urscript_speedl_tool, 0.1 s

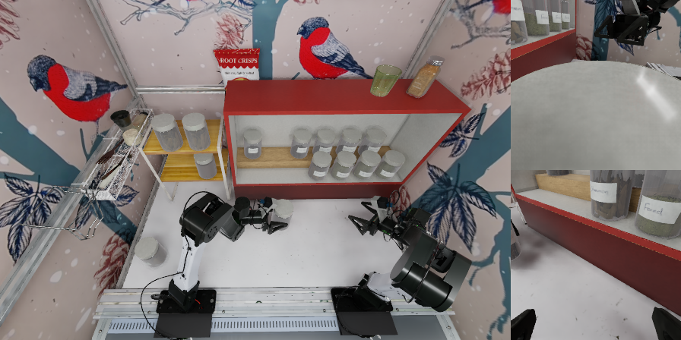R 406 735 410, -63 27 73, 76 2 65, 91. L 112 784 413, 99 7 8, 9 -10 -99, 80. Camera 883, 0 76 65, 100 0 0

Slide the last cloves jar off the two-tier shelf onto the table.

speedl(in_tool([0.000, 0.000, 0.000, 0.00, 0.00, 0.00]), a=5) # right
rq_move(0) # right
speedl(in_tool([-0.055, 0.026, 0.123, -0.35, 0.00, 0.00]), a=5) # left
rq_move(52) # left
